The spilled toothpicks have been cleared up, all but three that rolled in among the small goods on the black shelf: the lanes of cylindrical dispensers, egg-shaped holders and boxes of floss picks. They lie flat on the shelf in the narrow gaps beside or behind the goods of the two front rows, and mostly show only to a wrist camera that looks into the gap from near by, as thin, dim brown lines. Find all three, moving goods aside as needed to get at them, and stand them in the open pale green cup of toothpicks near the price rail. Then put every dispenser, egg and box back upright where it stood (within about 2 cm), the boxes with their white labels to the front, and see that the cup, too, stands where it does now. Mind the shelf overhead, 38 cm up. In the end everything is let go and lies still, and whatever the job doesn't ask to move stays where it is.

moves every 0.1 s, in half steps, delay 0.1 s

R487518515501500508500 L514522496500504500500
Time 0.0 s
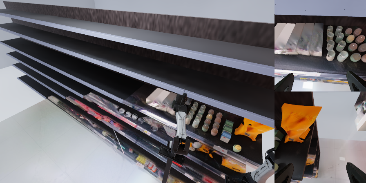C536 R773698372540554575587503452092 L595697469541554573587501450092

R475536528504500518500 L525544491499506498500
R463548540504500524500 L537566490499510498482
R454542549504498524500 L543568488498510496482
R449534549503500523500 L543566488498508496491
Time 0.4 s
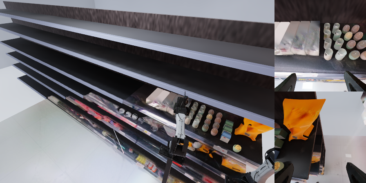C536 R770707376532557575587514452092 L600705468545555570584501445080

R448530549503500521500 L545566493497508497474
R448530549503500521500 L547566497497506497474
R447534548503502523500 L551568502496506500487
R462518532503502516500 L533552501494502501500
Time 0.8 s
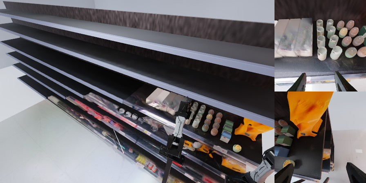C536 R761716384522561576585527454092 L608715467551554567579500439050

R462518532500502515500 L532552503494502501481
R458522538499500513500 L540558506496502500481
R447534548499498518500 L553568505496504500491
R460520533499500513500 L533554501494502501500
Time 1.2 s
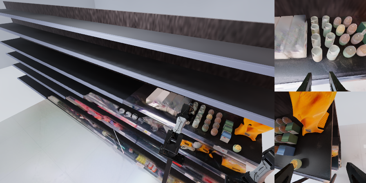C536 R755723390514563576582536455092 L616724468553556564577500436032

R461518530497502512493 L533554501495500502500
R457520536496500511493 L543554503498500501500
R446528546495498513500 L553570501496502502500
R444530547492498512500 L533562496495498502500
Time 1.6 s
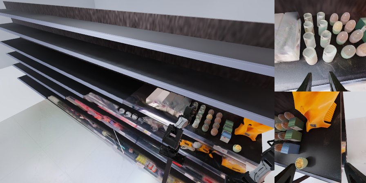C536 R748730397506566575579543456086 L623733469555556561574500433031

R444530547491498510500 L516540497495496502500
R455520537492500508500 L506518499
R454518540491500504494 L509514500
R451516543490498502494 L510516498
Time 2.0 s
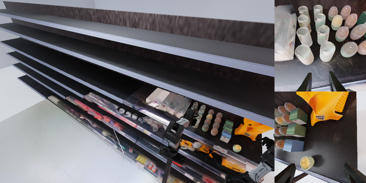C536 R738737404497570571578546457084 L627739469554559560574500433031

R445520548488498503500 L510518498
R447518548487498499500 L510520498500500500500
R446516550485500496500 L510518498
R446516550484500494500 L509518496
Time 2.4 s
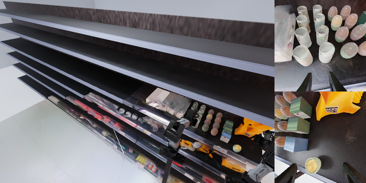C536 R728743413492575565579545458080 L628740469555558560574500433031

R466510532489504494500 L507514495
R469508533490506491494 L507514497
R461508541488504488494 L510516498
R446510552487502486500 L510520498
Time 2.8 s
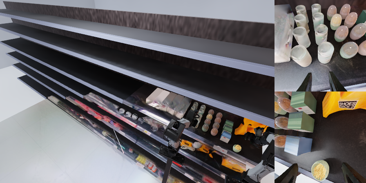C536 R720745420492580560582539458076 L629742469555558560574501432031

R466508537491506489500 L507516495
R471506539493510488500 L507514495
R467504545495510483500 L509514496
R453502556494508481500 L510518498
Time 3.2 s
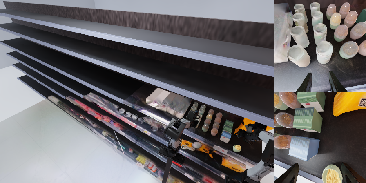C536 R711747428496583555585532459075 L631743469555558560574501432031

R472498541495510485500 L505516498
R476488545500514480500 L505516496
R472474560508516474500 L509514496
R458468573511514471500 L511518495
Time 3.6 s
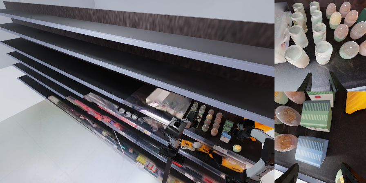C536 R702750433501586551588524458074 L632745469555558560574501432031

R478470558509516476500 L507516495
R480474555511522475500 L505516496497500499500
R472472560515524474500 L507516497
R459472566516522473500 L509518496
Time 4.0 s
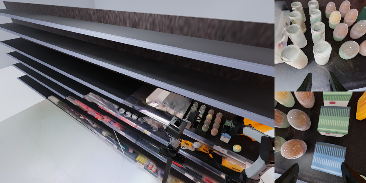C536 R693750441512585552589514456074 L633747469555558560574501432031

R481470552514520478500 L508516492
R492474545517522479500 L506510493
R491476543518522481500 L502506495
R480480544518520481500 L503506497
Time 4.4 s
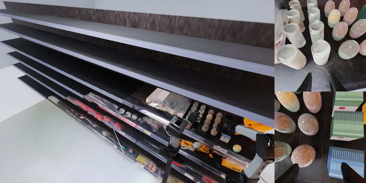C536 R687751447524581553587506452074 L634748468555559560573501432031

R483480540517518484500 L503506497
R493474534516516486500 L501506497
R497472532515514489500 L499506498
R496472530515512489500
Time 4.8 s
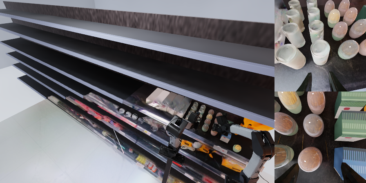C536 R683753449532578553585501448074 L634748468555558559573500432031

R492474532516512491500
R490478531516510491500
R490476531516510491500
R491478530514510492500
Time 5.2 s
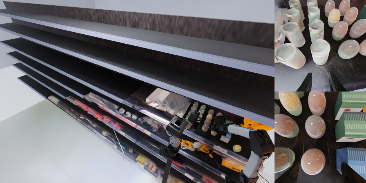C536 R681754451536576554584498446074 L634749468555558560574500432031

R494474527515510494500
R498470525513508494500
R500468524514506496500
R500470524512506497500
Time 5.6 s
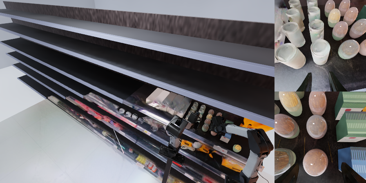C536 R680755452539574554583497444074 L634749468555558560574500432031

R499472522512506497500
R499472522512504497500
R500478515508504499500
R501488508
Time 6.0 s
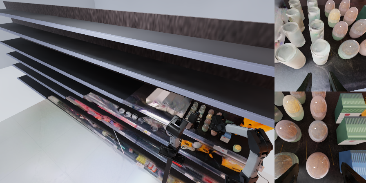C536 R680753454541572556582498443074 L634749468555558560574500432031

R500494504
hold
hold
hold
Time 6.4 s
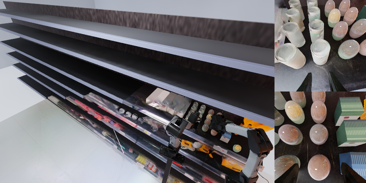C536 R680751455542571557581499442074 L634749468555558560574500432031

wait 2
R499528494
R497554488497498499500
R499578483495498498500
R503596472488498497500
R506584473488500499500
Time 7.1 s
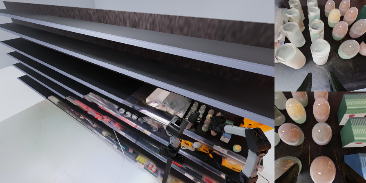C536 R679757456541570559581501442074 L634749468555558560574500432031

R505568476490500498500
R502538486497500499495
R501520493500500500495
R502512490497500499493
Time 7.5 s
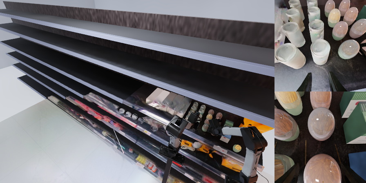C536 R679764456541570558581500442071 L634749468555558560574500432031

R503512488497500499495
R503512488
R503514488
R503514488
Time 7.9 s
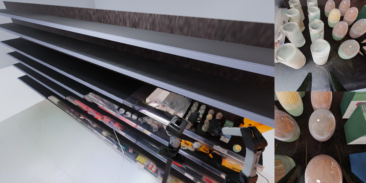C536 R679764456541570558581501442065 L634749468555558560574500432031

R503514488
R504514485495500498495
R503512488496500500495
R501506493
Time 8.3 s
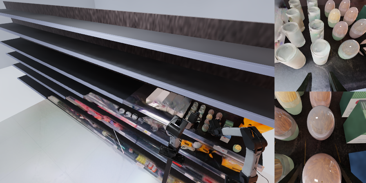C536 R679765455541570558581500442062 L634749468555558560574500432031

R502504495
hold
hold
R500498500500500500482
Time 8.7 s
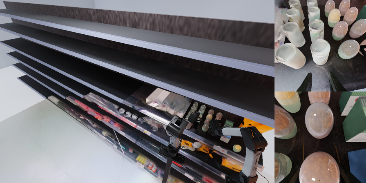C536 R680766455541571557581499442061 L634749468555558560574500432031

R500498500500500500482
R500498500500500500490
R500498500500500500491
R500498500500500500491
R500482500
R500464500
R504434498507492501490
